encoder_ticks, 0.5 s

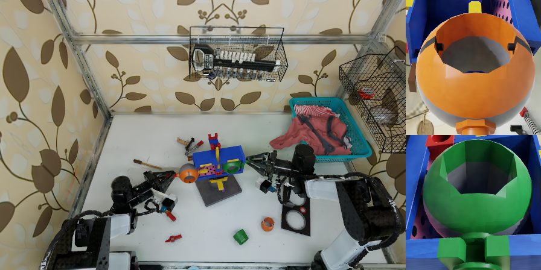R joints 8 98 38 46 -62 -95, 353 -103 160, 32 94 -10, 16 5 99, 16. L joints 3 77 12 55 53 89, 297 179 154, 62 -78 -10, -19 -3 -98, 10. Camera -120 54 893, 63 2 -78, 1 -100 -2
2144,3157,2478,2567,1344,962,16,2082,2928,2179,2674,2651,3057,10

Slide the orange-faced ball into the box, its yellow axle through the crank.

2144,3156,2478,2563,1345,962,13,2005,2955,2197,2712,2567,3036,0
